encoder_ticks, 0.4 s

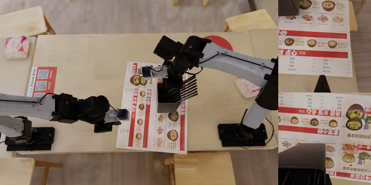R joints 59 102 91 -68 -9 -29, 169 -117 150, -5 24 -97, 100 -2 -5, 2. L joints -83 85 48 -16 6 7, 27 73 97, -3 -62 -78, -100 4 1, 0. Camera -187 -6 940, 38 -1 -93, -2 -100 0
2719,3210,3081,1274,1942,1716,2,1100,3011,2600,1868,2118,2125,0

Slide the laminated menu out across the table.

2688,3142,3001,1308,1986,1864,0,1064,3171,2733,1930,2100,2101,0
